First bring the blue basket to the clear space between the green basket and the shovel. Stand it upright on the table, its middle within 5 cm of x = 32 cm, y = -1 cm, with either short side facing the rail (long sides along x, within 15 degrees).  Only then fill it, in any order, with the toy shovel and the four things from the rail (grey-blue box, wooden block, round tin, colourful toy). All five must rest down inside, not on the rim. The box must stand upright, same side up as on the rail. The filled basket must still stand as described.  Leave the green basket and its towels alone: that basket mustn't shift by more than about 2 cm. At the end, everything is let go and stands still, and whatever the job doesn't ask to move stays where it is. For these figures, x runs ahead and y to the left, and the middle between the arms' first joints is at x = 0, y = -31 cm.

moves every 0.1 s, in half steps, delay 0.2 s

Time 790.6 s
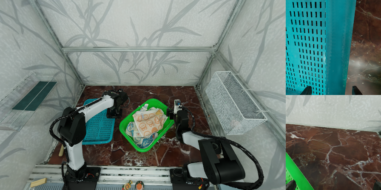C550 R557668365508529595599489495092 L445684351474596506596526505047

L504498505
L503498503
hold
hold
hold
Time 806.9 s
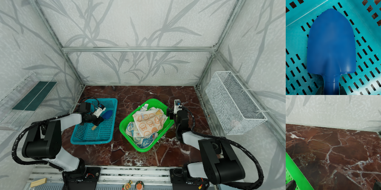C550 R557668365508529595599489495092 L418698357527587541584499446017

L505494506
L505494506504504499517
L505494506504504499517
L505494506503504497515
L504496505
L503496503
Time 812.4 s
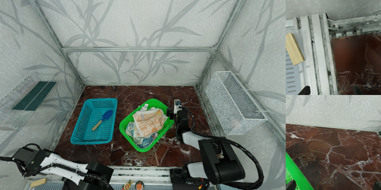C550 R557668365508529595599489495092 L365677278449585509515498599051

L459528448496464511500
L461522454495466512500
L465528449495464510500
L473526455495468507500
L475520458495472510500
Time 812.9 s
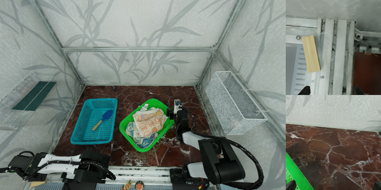C550 R557668365508529595599489495092 L358683270446584497493499600051

L479516463495476510500
L484516466496478508500
L487516466495478507500
L489518468495480504500
L490518469495480504500
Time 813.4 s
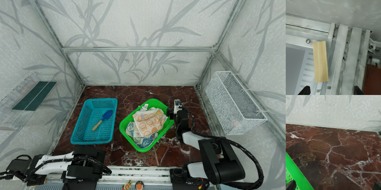C550 R557668365508529595599489495092 L355685265445583491481498598051

L493518470495480504500
L495514475494484505500
L499512477494486505500
L500510479494488502500
L503510482494490502500
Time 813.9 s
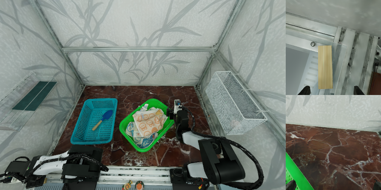C550 R557668365508529595599489495092 L353687263445583488476498597051

L503510482494490502500
L503510482494490502500
L503508485496492501500
L499502490497494503500
L498498494
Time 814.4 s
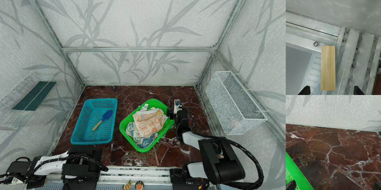C550 R557668365508529595599489495092 L353688262445582485473500596051

hold
hold
hold
hold
L492518496
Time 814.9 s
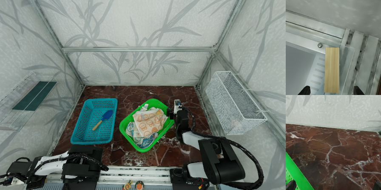C550 R557668365508529595599489495092 L353688260445582483471500596051

L484532493502504499500
L482532494
L479528500501508502500
L473516505501510504500
L475516505501508504500
L478512505501508504500
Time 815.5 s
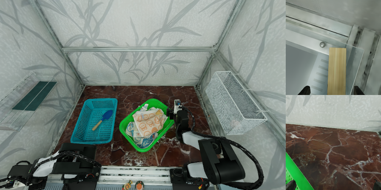C550 R557668365508529595599489495092 L352694258447583482469501595051

L483514504501508504500
L484514506501508504500
L484510506501506504500
L484510506503506503500
L485510504501506502500
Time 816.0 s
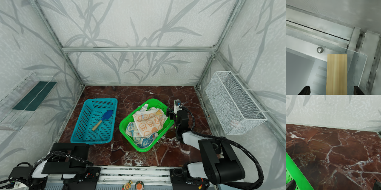C550 R557668365508529595599489495092 L349698258447583482470501595051

L488506505501506502500
L492504506501506502500
L498504507502506499460
L499504508502506499460
L499506508503506497467
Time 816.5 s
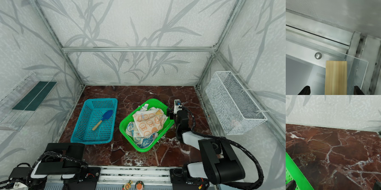C550 R557668365508529595599489495092 L347699257445582482470501595042

L499506508503506497476
L501504507503506497476
L504504507502504496476
L505504506
L505506503
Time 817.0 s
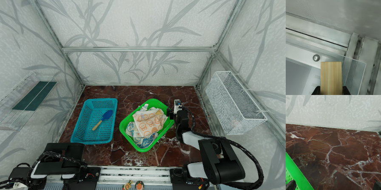C550 R557668365508529595599489495092 L347699258444581483472500596024

L505504503
L505504503
L504502502
L504502502
L504504502
L504502502
L504502502
hold
L503502500
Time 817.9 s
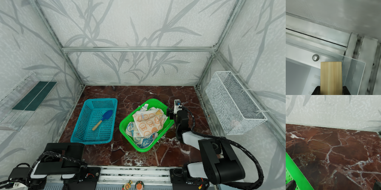C550 R557668365508529595599489495092 L347699258445582484472500596024

L503502500
hold
L501482502498502501490
L501464504500502503490
L501446523495514512490
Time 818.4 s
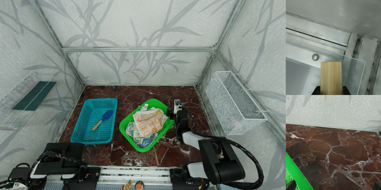C550 R557668365508529595599489495092 L347699258445582484472500596024

L491426539491522526490
L483418554488532539490
L485424557489534543490
L494436558489534540490
L502448558488534536490
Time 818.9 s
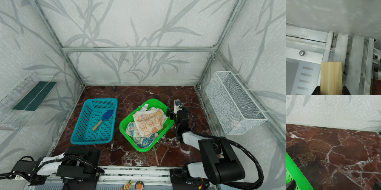C550 R557668365508529595599489495092 L349690267437577492487499599024

L509450558489536530490
L512446555489538527490
L520442551488538520490
L524438553489540515490
L529426554489540512490
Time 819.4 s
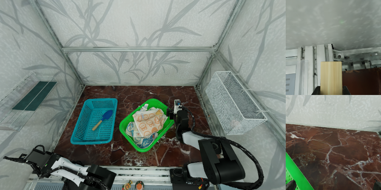C550 R557668365508529595599489495092 L353681281425565511516503599024

L529414554492540512490
L535418554492540509490
L537426550494540508490
L540432550495538507490
L541438552497538505490
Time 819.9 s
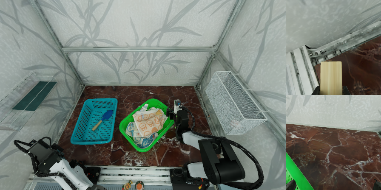C550 R557668365508529595599489495092 L363673293433569529547508588024

L542442556497538505490
L540444557498536504490
L540448557501532504490
L540450560504530505490
L540456563507530505490
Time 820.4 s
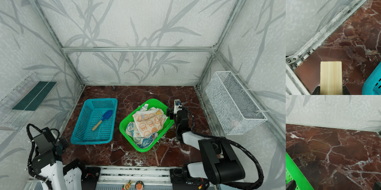C550 R557668365508529595599489495092 L376666304450574544574511566024

L540460566508528504490
L541466570510528502490
L542470575510528502490
L544474578513528502490
L545476585517528501490
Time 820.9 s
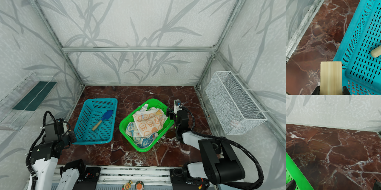C550 R557668365508529595599489495092 L389665314468580550591511541024

L548478591521528500490
L549480595523528496490
L553486597525530495490
L557490599523532493490
L561496598523536493490
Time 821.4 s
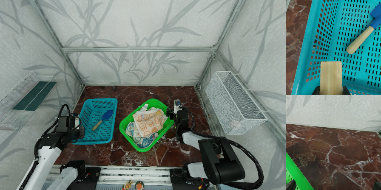C550 R557668365508529595599489495092 L401670323482585550598509519024

L563502596522538495490
L564504595522538495490
L566506594522538495490
L566510591520536493490
L565510589525536492490
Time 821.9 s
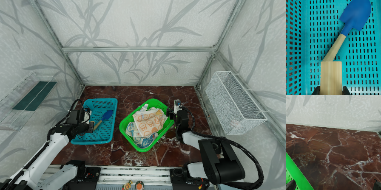C550 R557668365508529595599489495092 L412677334498587549600504496024

L563516588525534492490
L561520585525534492490
L544508568525524495490
L532512557525518495490
L526512549525514495490
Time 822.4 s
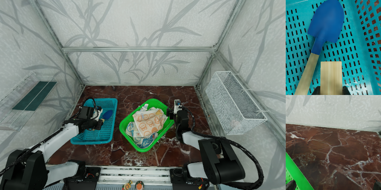C550 R557668365508529595599489495092 L423686343512588546597500476024

L523520546522512495490
L519520541522508495490
L515510540523506496490
L512502539524504498490
L511498538524504498490
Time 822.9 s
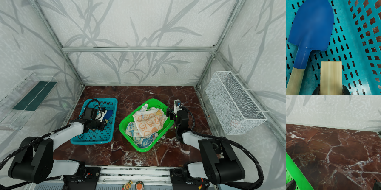C550 R557668365508529595599489495092 L426695346516588545595498469024

L510494536521504498490
L507494533521502498490
L506496532520502499490
L506498529520502499490
L506496529517502499490
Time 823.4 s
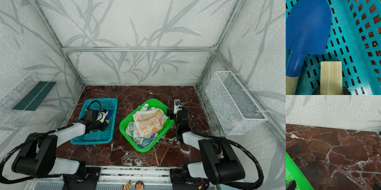C550 R557668365508529595599489495092 L427698347517587547595498468024

L506490529517502499490
L503488526517502499490
L502488521516502500490
L502488521514502498490
L504488520513500500516
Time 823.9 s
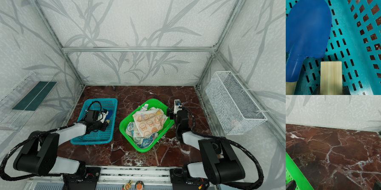C550 R557668365508529595599489495092 L427699348518586549595499468024

L503488519512500498516
L503490516510500499515
L501494510506500500500
L500496506
hold
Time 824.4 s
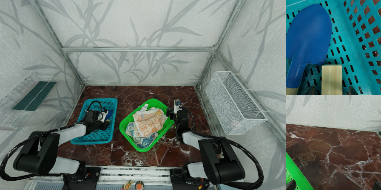C550 R557668365508529595599489495092 L428698350519583553594500467039

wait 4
L500480500
L500460500
L500432497
L502404499
L500400484503504500500
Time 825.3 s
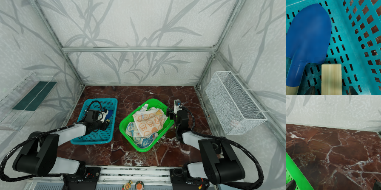C550 R557668365508529595599489495092 L428697350519583552594500467039

L496410464500506503500
L497428440495508504500
L498434429494510505500
L502440422492512506500
L507442418491512505500
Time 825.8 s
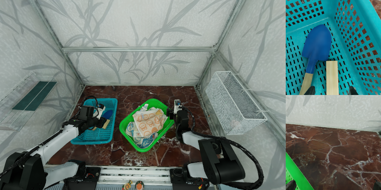C550 R557668365508529595599489495092 L428679346520580556593502464039

L514450415490512506506
L517456412488512507506
L520460412486510509509
L522464414484508509507
L522468414482504510509
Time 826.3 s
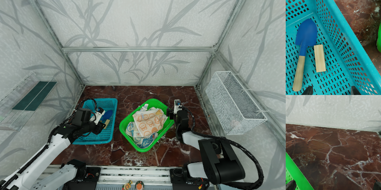C550 R557668365508529595599489495092 L433668332524582552588504453046

L519472414481502511506
L517480412482500513509
L516486413482498513507
L514496417482498513500
L514500420482496513500
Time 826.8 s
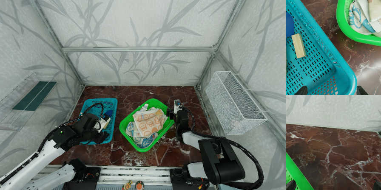C550 R557668365508529595599489495092 L442663316525587542581505441060

L512508424483494514500
L516512426484494516500
L516518432484494516500
L517520436486494514500
L518520438488494513500
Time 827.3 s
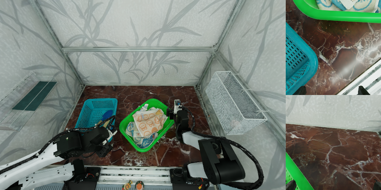C550 R557668365508529595599489495092 L450666298522593529573504432062

L521520438489494512500
L524522438490496513500
L525524440489496512500
L529524441489496512500
L534522440488496507500
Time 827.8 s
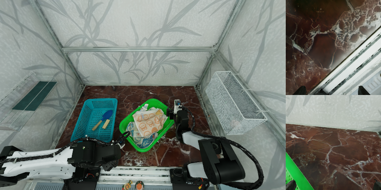C550 R557668365508529595599489495092 L457673283514597519567505426062

L537524435486498509500
L536526433486500509500
L537526432485500510500
L534526435485500510500
L524514454488496507500
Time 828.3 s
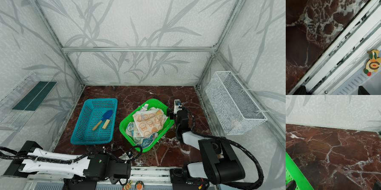C550 R557668365508529595599489495092 L465680270507599512562505422062

L518512459490496506500
L516510463490498506500
L513512463491500508500
L510510468492500509500
L507506474494498508500
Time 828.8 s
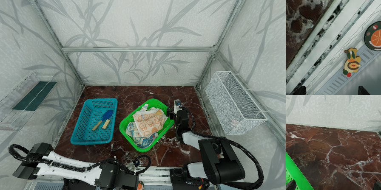C550 R557668365508529595599489495092 L471686261504600505559502419062

L503502479495496507500
L500502482496496508500
L497502484496496508500
L498502486496496508500
L498502486496498508500
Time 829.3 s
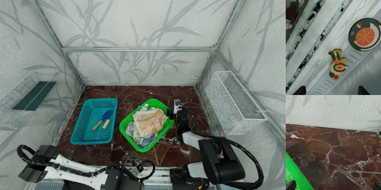C550 R557668365508529595599489495092 L474688256503600502557500418062

L497500487496498508500
L495498491498496507500
L490496495499496508500
L489494499499494508500
L487494500499494508500
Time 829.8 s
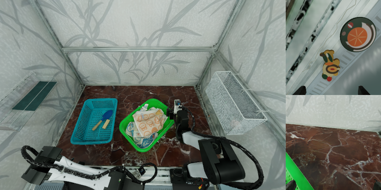C550 R557668365508529595599489495092 L476689254502600500556499417062

L486494502499494508500
L486494502499496508500
L486496502501496507500
L487498503501498507500
L490500503502498506500
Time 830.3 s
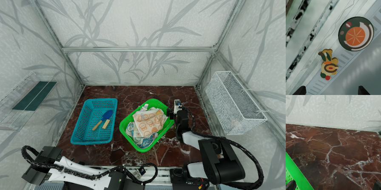C550 R557668365508529595599489495092 L476689253502600499557498418062

L494500502
hold
hold
hold
hold
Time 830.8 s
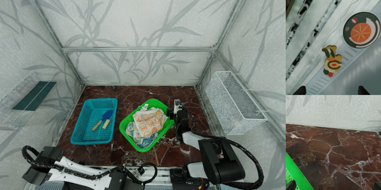C550 R557668365508529595599489495092 L474689253499600500558501419062

L498518501
L495536504
L495536504
L491544505
L497542503
L497542503
L497540503
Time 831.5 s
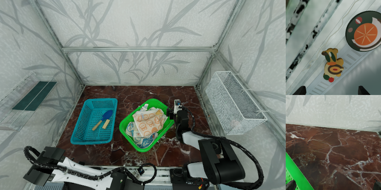C550 R557668365508529595599489495092 L474693253498600500558501419062

L497534503
L500530503
L497528503
L497528503
L494528502
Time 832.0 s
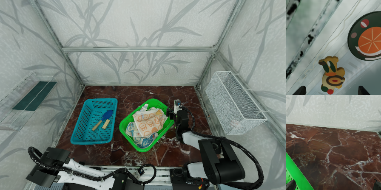C550 R557668365508529595599489495092 L474698253499600500558500419062

L494526505
L493522504
L493516504
L493514504500502500495
L491514505501500502495
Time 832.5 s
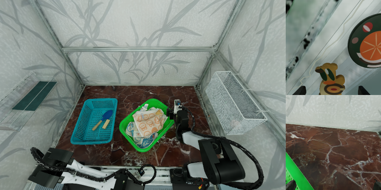C550 R557668365508529595599489495092 L474700253499600499558500419062

L491514505501502502490
L490512503501502502490
L493510504501502502490
L493508501500502500490
L493508501498502501490
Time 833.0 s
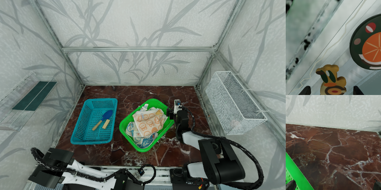C550 R557668365508529595599489495092 L474701254499600500558500419049

L493508501498500501490
L492508499498500501490
L492508499498502501490
L493508498498502501490
L493508498498502501490
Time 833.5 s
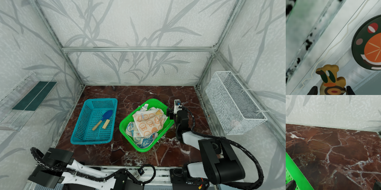C550 R557668365508529595599489495092 L474701254499600501558501419033

L493508498498502501495
L494508500498500501495
L493508498500500503495
L493508498500500503505
L494508500
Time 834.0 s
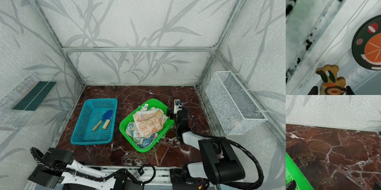C550 R557668365508529595599489495092 L474701254500600500558501419032

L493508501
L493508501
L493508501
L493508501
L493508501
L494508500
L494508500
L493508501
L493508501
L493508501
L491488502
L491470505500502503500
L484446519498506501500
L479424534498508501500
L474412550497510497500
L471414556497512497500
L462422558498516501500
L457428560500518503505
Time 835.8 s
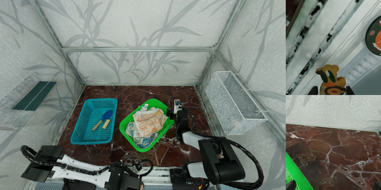C550 R557668365508529595599489495092 L470693259499600500557501418030

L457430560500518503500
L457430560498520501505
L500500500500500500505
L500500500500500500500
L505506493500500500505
